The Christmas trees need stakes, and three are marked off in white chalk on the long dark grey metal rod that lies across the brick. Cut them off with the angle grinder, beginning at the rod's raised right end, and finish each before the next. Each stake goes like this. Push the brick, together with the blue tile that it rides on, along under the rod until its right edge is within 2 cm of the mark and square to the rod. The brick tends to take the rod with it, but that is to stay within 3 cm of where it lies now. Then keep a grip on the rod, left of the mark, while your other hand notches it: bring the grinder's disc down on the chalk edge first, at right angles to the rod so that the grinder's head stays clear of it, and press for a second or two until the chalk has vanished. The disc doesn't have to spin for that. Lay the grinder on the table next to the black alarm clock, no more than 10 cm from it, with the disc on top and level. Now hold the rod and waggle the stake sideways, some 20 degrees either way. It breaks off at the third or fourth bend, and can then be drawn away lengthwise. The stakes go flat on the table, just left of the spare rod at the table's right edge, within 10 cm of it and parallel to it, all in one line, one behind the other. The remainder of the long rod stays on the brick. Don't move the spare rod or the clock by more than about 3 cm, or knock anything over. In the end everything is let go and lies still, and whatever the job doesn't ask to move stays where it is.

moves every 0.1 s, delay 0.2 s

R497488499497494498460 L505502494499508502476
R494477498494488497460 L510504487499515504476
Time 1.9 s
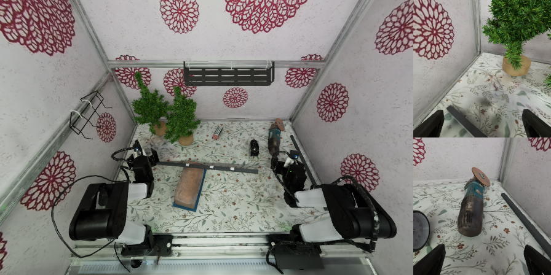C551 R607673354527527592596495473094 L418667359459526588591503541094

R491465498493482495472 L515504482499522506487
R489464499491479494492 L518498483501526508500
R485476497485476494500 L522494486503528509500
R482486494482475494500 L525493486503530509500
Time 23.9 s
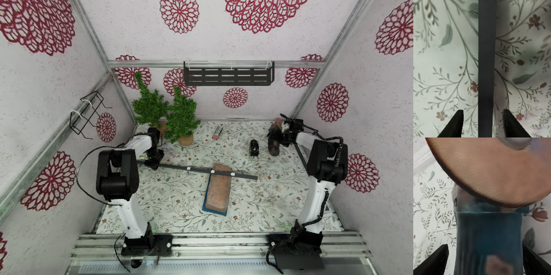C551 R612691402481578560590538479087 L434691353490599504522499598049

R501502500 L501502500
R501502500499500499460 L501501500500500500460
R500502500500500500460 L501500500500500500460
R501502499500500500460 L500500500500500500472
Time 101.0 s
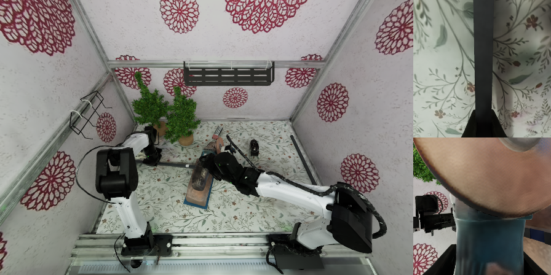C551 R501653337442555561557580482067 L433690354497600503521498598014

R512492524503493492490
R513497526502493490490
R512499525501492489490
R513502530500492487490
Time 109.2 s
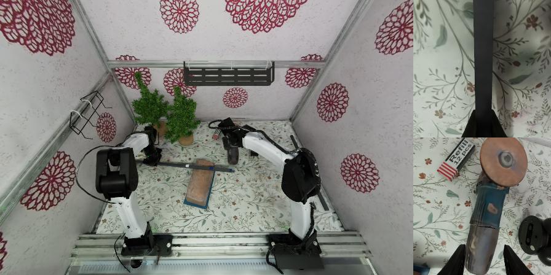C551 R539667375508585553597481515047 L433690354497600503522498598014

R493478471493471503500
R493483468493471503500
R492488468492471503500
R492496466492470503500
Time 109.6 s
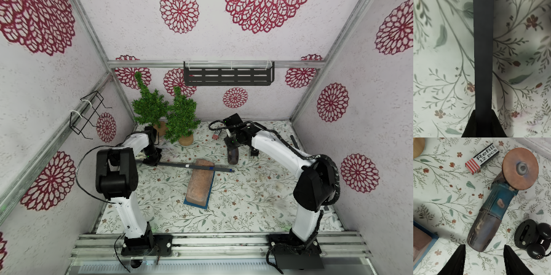C551 R537658368493586550590484541047 L433690354497600503522498598014

R491500465492470503500
R490505461492470504500
R488506458493470505500
R487507456493470505500
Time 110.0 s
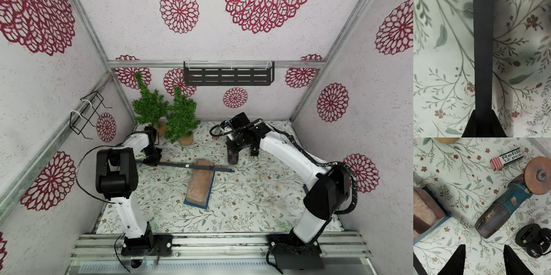C551 R535653359480589542576487564047 L433690354497600503522498598014

R486507455494470505500
R488506469495478505500
R487508469495479505500
R487509471494480505500
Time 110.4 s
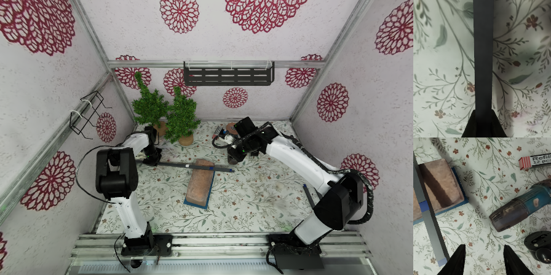C551 R534654348469590531557491582047 L433690354497600503522498598014

R488509470494480505500
R489507473495482505500
R490506475495484505500
R491506477495487505500
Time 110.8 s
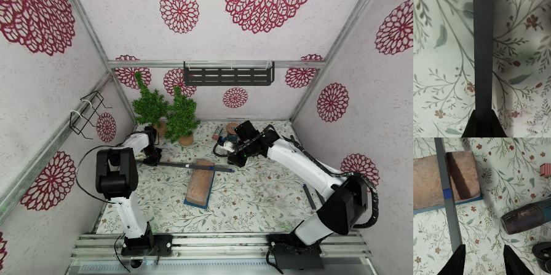C551 R532656342463590523542494590047 L433690354497600503522498598014

R492506479495489505500
R493506480495490504500
R493505481495490504500
R492505481495490504500
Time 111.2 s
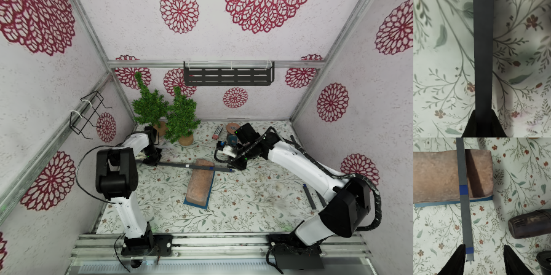C551 R530657338460590518532495594047 L433690354497600503522498598014

R494505482495492504500
R495505485495494504500
R496504487495496504500
R496503489495497504500
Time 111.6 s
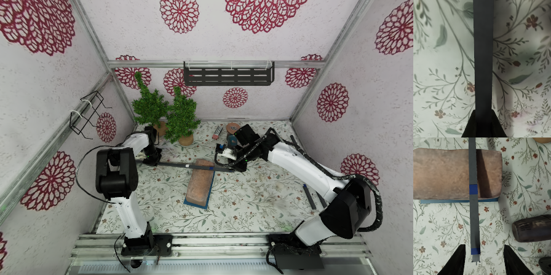C551 R530657335459590515526496596047 L433690354497600503522498598014

R496504490495497503500
R496503490495497503500
R497503492496498503500
R498502494497498502500
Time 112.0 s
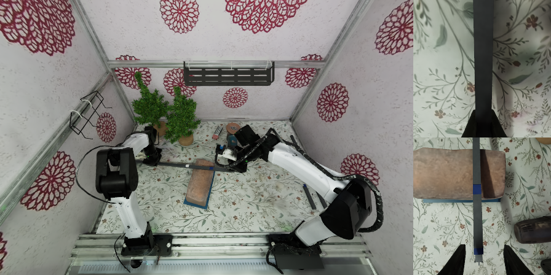C551 R529658334457590513525497597047 L433690354497600503522498598014

R499501497
hold
hold
hold
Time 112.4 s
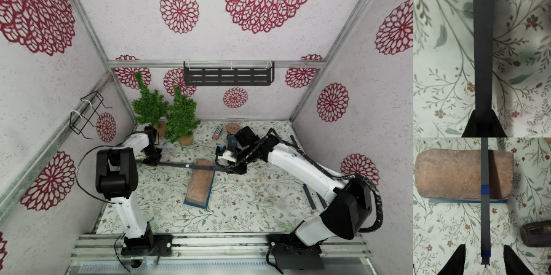C551 R528658332455589509523501597047 L433690354497600503522498598014

hold
R492516504
R484533506
R482536507
R483534508
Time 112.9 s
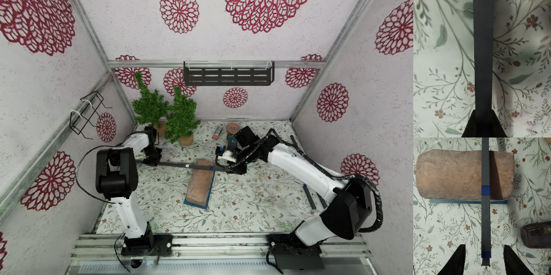C551 R528659332455589509522501598047 L433690354497600503522498598014

R488523511
R492515510
R495512508
R497513506
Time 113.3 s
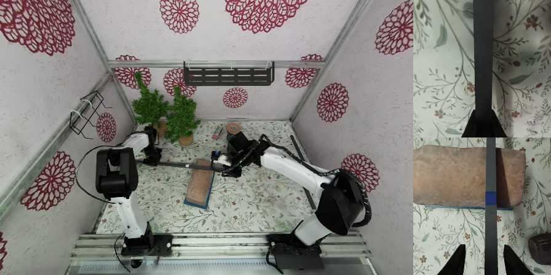C551 R524666332454588508520501598047 L433690354497600503522498598014

R499513505
R500514504499502497500
R500512503499501498460
R500507502500501499460
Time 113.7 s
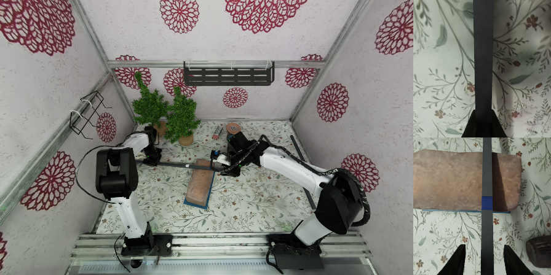C551 R523667333454588510521500598047 L433690354497600503522498598014

R500501502501500500474
R499500501500500500487
R499500501500500500487
R499500501500500500487
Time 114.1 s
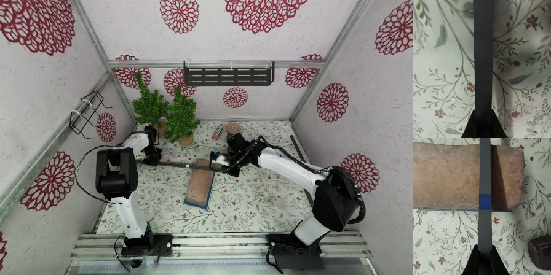C551 R523669334455589509522501598013 L433690354497600503522498598014

R500500508498486501490
R501500514495471501490
R499501516492464502490
R498502513493461503490
R498501504497471503490 L502500502
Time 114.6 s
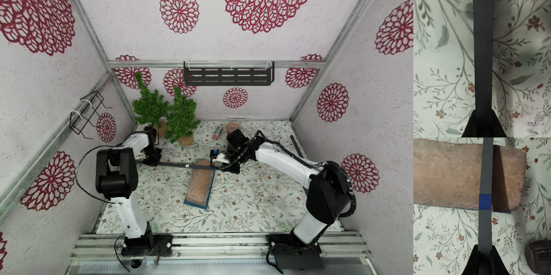C551 R523669337455589500511506599013 L432690354497600502520499598014

R499500499501481502490 L502500503
R500500492504497501490 L502500503
R500499488505509501490 L502500503
R499499481507524500490 L502500503
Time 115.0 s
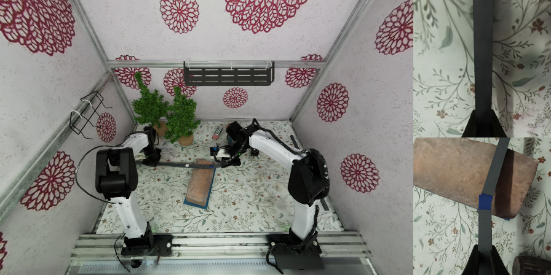C551 R523670341455588486489510599013 L432690353497600501519499598014

R498497478508536498490 L502500503
R495497476507544498490 L502500502
R493498477506548499490
R492499481504545501490 L500500496
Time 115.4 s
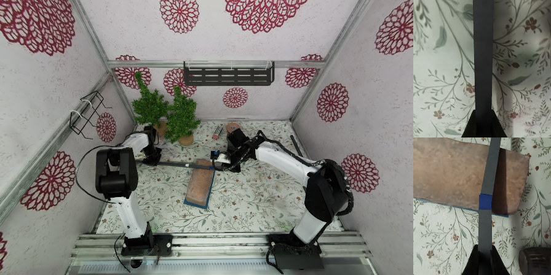C551 R523670336454588506510498599013 L433690355497600504521497598014

R493500484502541501490 L500500495498498502490
R495500490500529502490 L500500495498498502490
R497500494499518502490 L500500495498498501490
R501500501496501503490 L500500495
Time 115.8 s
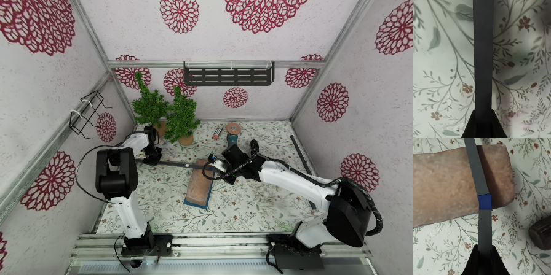C551 R521670330464588531548489587014 L433690355498600505523496597014

R504499506494488503490 L500500495
R506499511492473503490 L500500495
R506499515490460502490 L500500496
R505499516490452501490
